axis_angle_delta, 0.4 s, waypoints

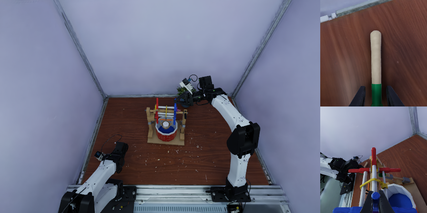R 411 -22 318, -6 97 -24, 86 -7 -51, 10. L 153 378 34, 22 53 -82, 94 -35 3, 34. Camera -104 50 895, 64 3 -77, 1 -100 -3

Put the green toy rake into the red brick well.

right position: 0.0 0.0 0.0; rotation: 0.43 0.25 -0.87 0.3; gripper: 0.0
left position: 0.1 0.0 0.2; rotation: -0.85 0.49 -0.18 0.5; gripper: 0.0
